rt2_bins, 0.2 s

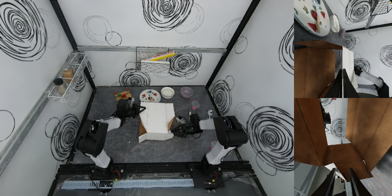R 216 -120 89, -6 99 -16, 2 -15 -99, 33. L 369 79 157, 47 -84 -27, -1 -31 95, 3. Camera -138 82 884, 64 -3 -77, -2 -100 2

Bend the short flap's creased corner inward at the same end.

0 128 126 128 128 128 127 163 128 129 130 128 126 128 255
